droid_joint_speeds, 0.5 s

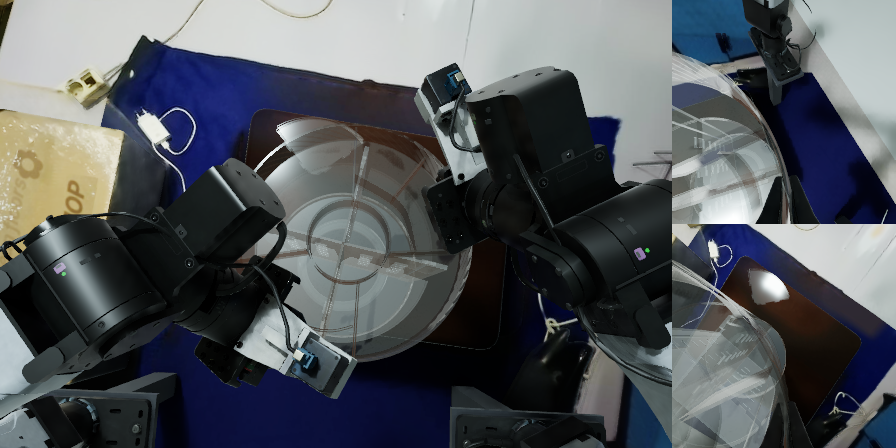R joints 28 85 85 -65 -1 -1, 305 -146 341, 37 22 -90, 48 -88 -2, 4. L joints -49 90 84 -67 42 61, 132 -11 344, -35 -61 -71, -89 46 4, 7. Camera 174 -38 835, 16 1 -99, 5 -100 0

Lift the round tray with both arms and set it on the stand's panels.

[0.03, 0.01, -0.04, 0.04, 0.01, 0.02, 1.00, 0.02, -0.02, -0.06, 0.02, 0.00, 0.03, 1.00]
